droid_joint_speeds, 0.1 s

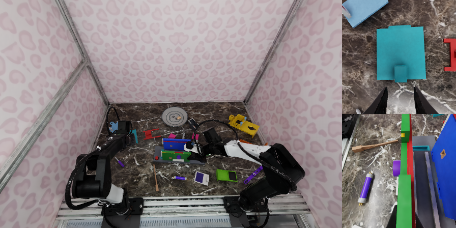R joints 30 88 42 -13 -41 -44, 227 -42 77, -1 75 -66, 100 -3 -6, 10. L joints 0 84 45 -21 -8 -13, 343 327 68, 48 13 -87, 26 -97 -1, 39. Camera -140 64 874, 66 -1 -75, -2 -100 0

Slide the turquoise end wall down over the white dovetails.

[0.00, -0.01, 0.01, -0.02, 0.00, 0.00, 1.00, 0.02, 0.14, -0.01, 0.23, 0.01, 0.02, 0.58]
